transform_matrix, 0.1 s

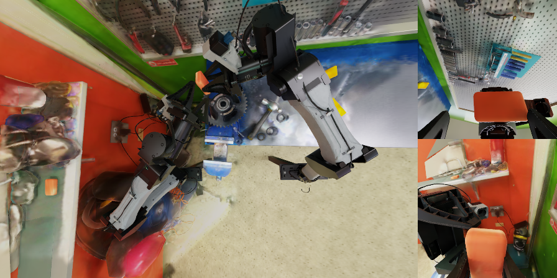R 324 66 431, -10 98 -20, 98 5 -21, 35. L 300 91 417, 86 -51 -8, 20 18 96, 91. Camera 150 -11 826, 5 19 -98, -6 -98 -20
right matrix: 0.195 0.976 -0.097 0.324 0.213 0.055 0.975 0.066 0.957 -0.211 -0.198 0.431; gripper: 0.035
left matrix: 0.473 0.196 0.859 0.300 0.843 0.184 -0.506 0.091 -0.257 0.963 -0.078 0.417; gripper: 0.091

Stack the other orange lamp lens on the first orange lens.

right gripper: 0.022
left matrix: 0.480 0.170 0.861 0.310 0.841 0.190 -0.507 0.088 -0.250 0.967 -0.052 0.429; gripper: 0.092
